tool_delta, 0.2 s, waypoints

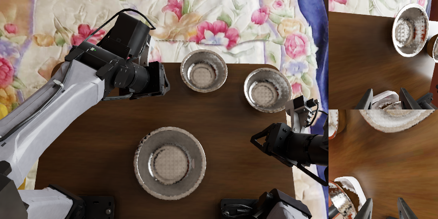R 227 638 105, -43 87 24, 81 49 -33, 38. L -18 610 235, 46 88 14, 89 -46 -4, 41. Camera 719, -1 96 28, 100 1 0

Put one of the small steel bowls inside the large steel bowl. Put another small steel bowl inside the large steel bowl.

R557518478496516511502 L521510525500495498501
